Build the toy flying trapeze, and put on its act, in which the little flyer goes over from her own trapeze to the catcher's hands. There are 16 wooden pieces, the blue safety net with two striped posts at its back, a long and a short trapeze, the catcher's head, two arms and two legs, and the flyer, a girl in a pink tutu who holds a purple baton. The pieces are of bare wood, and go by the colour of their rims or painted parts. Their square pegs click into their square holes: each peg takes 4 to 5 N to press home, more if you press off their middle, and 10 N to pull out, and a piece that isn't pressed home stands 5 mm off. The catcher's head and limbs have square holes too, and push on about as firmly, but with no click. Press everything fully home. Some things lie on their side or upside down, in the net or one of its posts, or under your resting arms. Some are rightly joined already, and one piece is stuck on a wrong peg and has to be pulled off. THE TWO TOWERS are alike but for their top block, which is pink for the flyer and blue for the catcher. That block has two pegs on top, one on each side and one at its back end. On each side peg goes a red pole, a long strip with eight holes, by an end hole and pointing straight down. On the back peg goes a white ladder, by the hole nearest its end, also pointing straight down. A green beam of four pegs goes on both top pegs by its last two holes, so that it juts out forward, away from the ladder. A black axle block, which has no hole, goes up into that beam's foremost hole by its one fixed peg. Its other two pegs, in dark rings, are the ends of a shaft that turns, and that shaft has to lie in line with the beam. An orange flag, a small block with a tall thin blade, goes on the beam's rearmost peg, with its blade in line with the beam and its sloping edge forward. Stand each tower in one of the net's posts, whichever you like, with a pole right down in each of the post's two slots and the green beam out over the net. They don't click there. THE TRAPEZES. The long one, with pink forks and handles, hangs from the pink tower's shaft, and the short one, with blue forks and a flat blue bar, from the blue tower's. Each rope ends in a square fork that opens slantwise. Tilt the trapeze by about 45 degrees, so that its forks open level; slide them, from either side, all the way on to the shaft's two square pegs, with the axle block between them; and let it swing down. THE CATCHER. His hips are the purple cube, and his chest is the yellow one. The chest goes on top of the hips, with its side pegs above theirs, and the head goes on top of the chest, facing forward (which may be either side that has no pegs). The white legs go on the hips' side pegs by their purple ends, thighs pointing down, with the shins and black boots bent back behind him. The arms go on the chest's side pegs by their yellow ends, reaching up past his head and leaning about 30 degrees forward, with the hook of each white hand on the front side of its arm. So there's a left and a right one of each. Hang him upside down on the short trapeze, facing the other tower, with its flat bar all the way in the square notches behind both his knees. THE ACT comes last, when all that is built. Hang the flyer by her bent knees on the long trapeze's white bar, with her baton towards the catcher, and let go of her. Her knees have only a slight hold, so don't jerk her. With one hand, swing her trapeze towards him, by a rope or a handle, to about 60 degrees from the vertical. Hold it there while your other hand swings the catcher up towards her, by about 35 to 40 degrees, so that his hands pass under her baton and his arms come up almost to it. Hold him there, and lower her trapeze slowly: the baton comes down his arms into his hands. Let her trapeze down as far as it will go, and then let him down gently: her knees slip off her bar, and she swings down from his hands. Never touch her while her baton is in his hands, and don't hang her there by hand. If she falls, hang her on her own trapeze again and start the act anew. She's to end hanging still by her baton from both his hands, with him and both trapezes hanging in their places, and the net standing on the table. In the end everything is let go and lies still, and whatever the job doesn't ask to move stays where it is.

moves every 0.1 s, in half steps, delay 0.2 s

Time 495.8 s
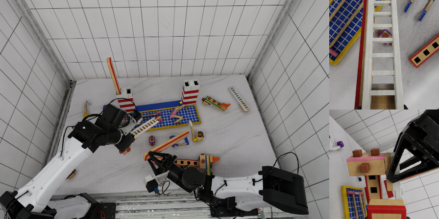C557 R481687311416500554519407530031 L465682332531588535573502431031

R459464502521490515490
R465448512517494520490
R470444520514496522490
R475454525511498519490
R479462522509498515490
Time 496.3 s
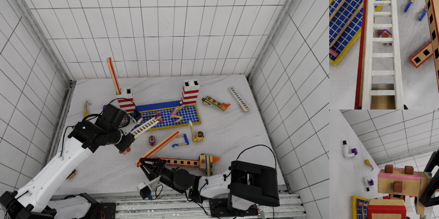C557 R474692311413500549514404526031 L465682332531588535573502431031

R484460519508498514490
R483456518508498516490
R485458518507500515490
R485462518507500515490
R486462520508500514490
